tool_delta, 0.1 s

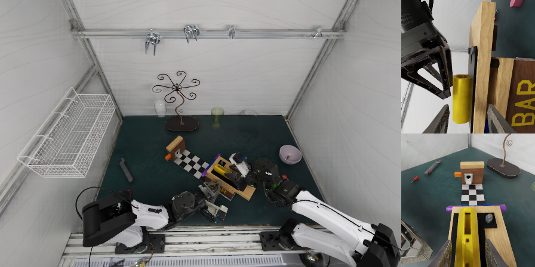R 133 693 373, -70 48 53, 61 0 79, 40. L 84 728 318, 79 10 60, -3 99 -12, 45. Camera 887, 1 76 65, 100 -1 0

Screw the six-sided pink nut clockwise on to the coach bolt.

R498506465499491503499 L500500500500500500501
